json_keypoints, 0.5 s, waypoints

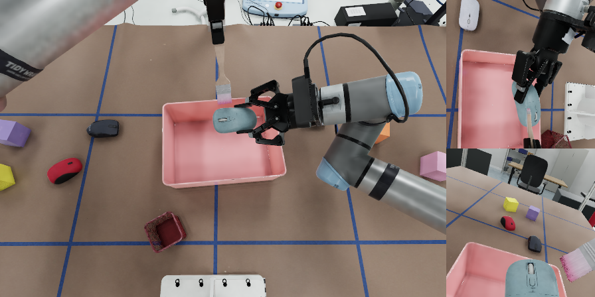R 473 -64 210, 7 89 -45, 94 9 33, 56. L 567 -15 360, -50 -11 -86, -86 -6 51, 6. Camera 228 -18 684, 34 -1 -94, -1 -100 1
{"right": {"points": [464.5, -170.9, 264.0, 437.7, -67.8, 197.0, 509.0, -60.9, 222.2]}, "left": {"points": [627.6, -1.6, 462.8, 556.1, -16.0, 366.6, 578.5, -14.4, 353.3]}}

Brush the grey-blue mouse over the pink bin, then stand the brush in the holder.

{"right": {"points": [434.5, -236.6, 229.0, 440.4, -134.0, 164.4, 475.4, -137.9, 171.4]}, "left": {"points": [628.9, -2.4, 462.8, 559.4, -15.7, 365.4, 576.5, -14.5, 355.1]}}
